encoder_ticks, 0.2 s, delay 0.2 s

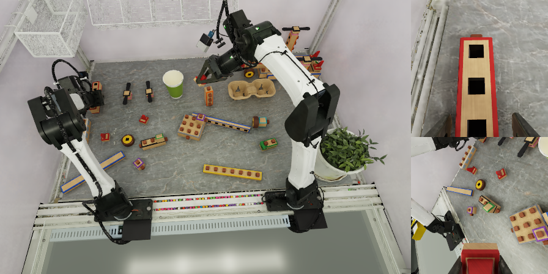R joints 26 113 119 -70 -47 1, 345 1 284, -6 79 -61, 56 -47 -68, 31. L joints 25 124 76 3 16 14, 511 486 30, 72 4 -70, 6 -100 1, 57. Camera -163 7 844, 47 -1 -88, -6 -100 -2
2344,3334,3401,1249,1512,2060,31,2330,3463,2911,2080,2228,2207,57

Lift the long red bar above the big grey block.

2344,3334,3401,1249,1512,2060,0,2330,3465,2909,2084,2214,2206,57
